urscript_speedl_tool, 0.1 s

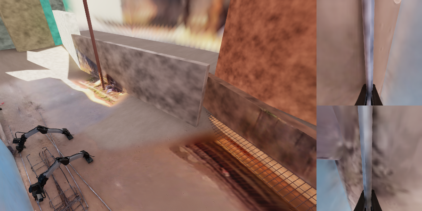R -1967 1739 1464, -35 85 -40, 58 53 62, 8. L -1313 1745 838, -39 83 -39, -54 -55 -63, 8. Camera 1760, 0 54 84, 100 0 0

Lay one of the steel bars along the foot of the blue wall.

speedl(in_tool([0.005, 0.005, -0.004, 0.01, 0.02, 0.03]), a=5) # right
rq_move(255) # right
speedl(in_tool([-0.007, -0.001, -0.001, 0.00, 0.00, 0.00]), a=5) # left
rq_move(255) # left
